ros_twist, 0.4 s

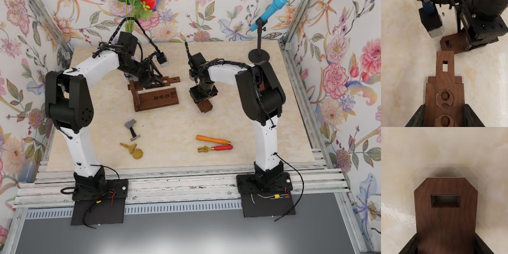R 384 -93 27, 20 10 -97, 42 -91 -1, 56. L 407 76 135, 12 -68 -73, -99 -16 -2, 46. Camera -191 -34 829, 47 -1 -88, -4 -100 -1

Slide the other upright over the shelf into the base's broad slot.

right_twist: {linear: {x: -0.103, y: -0.055, z: 0.007}, angular: {x: -0.01, y: -0.02, z: 0.58}}
right_gripper: {position: 0.015}
left_twist: {linear: {x: 0.000, y: 0.000, z: 0.000}, angular: {x: 0.00, y: 0.00, z: 0.00}}
left_gripper: {position: 0.036}
